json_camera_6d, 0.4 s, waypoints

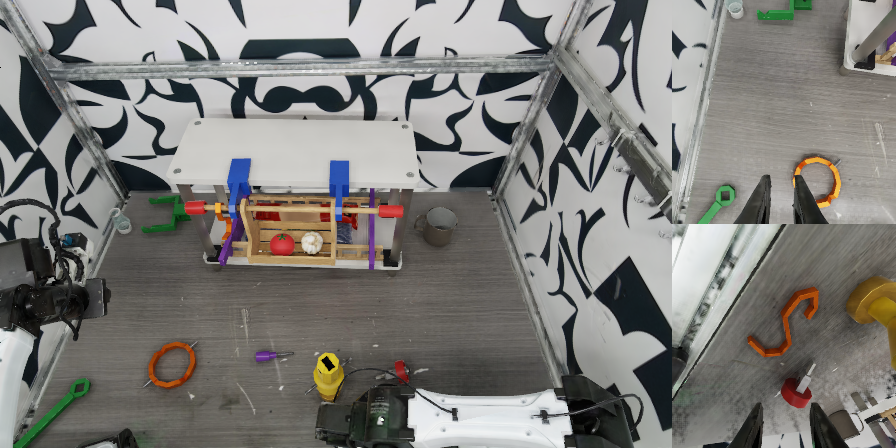R 81 354 747, 7 28 96, -65 -71 26, 35. L -445 134 752, -5 8 100, 99 -9 6, 18. Camera 889, -1 -63 -77
{"right": {"position": [0.081, 0.354, 0.747], "rotation": [-0.756, 0.640, -0.138, -0.651, -0.714, 0.258], "gripper": 0.035}, "left": {"position": [-0.445, 0.134, 0.752], "rotation": [-0.098, -0.993, 0.072, 0.994, -0.094, 0.057], "gripper": 0.018}}

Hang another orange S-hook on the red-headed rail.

{"right": {"position": [0.084, 0.374, 0.752], "rotation": [-0.552, 0.824, -0.125, -0.820, -0.510, 0.258], "gripper": 0.034}, "left": {"position": [-0.447, 0.134, 0.755], "rotation": [-0.082, -0.994, 0.073, 0.995, -0.077, 0.063], "gripper": 0.018}}
